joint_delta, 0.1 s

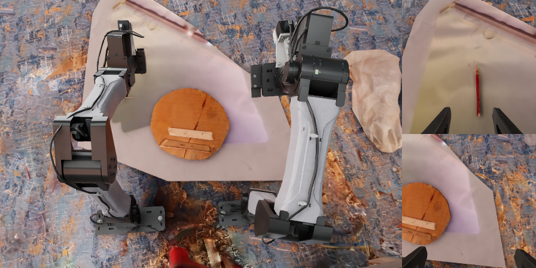R joints -12 76 98 -85 -5 -12, 273 -221 302, 46 1 -89, 1 -100 0, 92. L joints -4 103 68 -8 -4 -2, 491 155 109, 72 1 -69, -2 -100 -4, 46. Camera -46 -31 913, 31 -1 -95, -7 -100 -1

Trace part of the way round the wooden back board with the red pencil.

L492560508605492487499
